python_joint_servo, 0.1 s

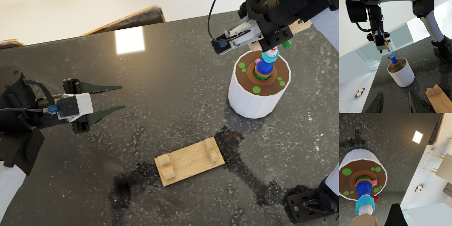R joints 21 104 125 -87 3 -84, 366 -217 311, 40 9 -91, 88 23 41, 2. L joints -19 78 65 -4 71 43, 272 87 350, -1 -99 -10, -90 5 -44, 35. Camera 5 8 844, 39 -2 -92, -24 -97 -8
right.servo_j([0.363, 1.815, 2.187, -1.523, 0.058, -1.469])
right.gripper.move(0.002)
left.servo_j([-0.332, 1.369, 1.127, -0.067, 1.234, 0.750])
left.gripper.move(0.035)

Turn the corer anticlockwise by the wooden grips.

right.servo_j([0.408, 1.695, 2.096, -1.540, 0.081, -1.391])
left.gripper.move(0.036)
